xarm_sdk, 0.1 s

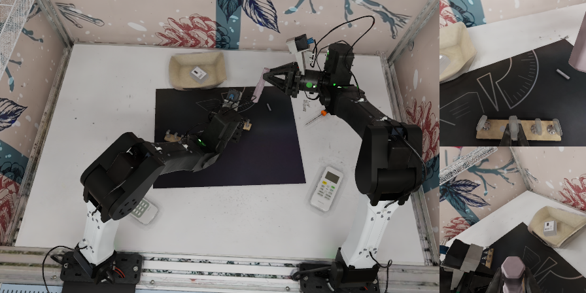R 500 -103 190, 22 96 -15, 84 -26 -47, 19. L 442 -13 69, 82 -27 -51, -32 -95 -2, 5. Camera -41 17 891, 42 0 -91, 5 -100 2
right.set_servo_cartesian([500.1, -102.6, 189.5, -107.4, -60.7, 2.4])
right.set_gripper_position(177)
left.set_servo_cartesian([441.6, -12.8, 68.5, -177.6, -59.4, -20.8])
left.set_gripper_position(45)

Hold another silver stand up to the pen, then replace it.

right.set_servo_cartesian([500.1, -102.7, 189.5, -107.4, -60.7, 2.4])
right.set_gripper_position(60)
left.set_servo_cartesian([446.9, 4.8, 64.2, -180.3, -60.5, -20.4])
left.set_gripper_position(18)
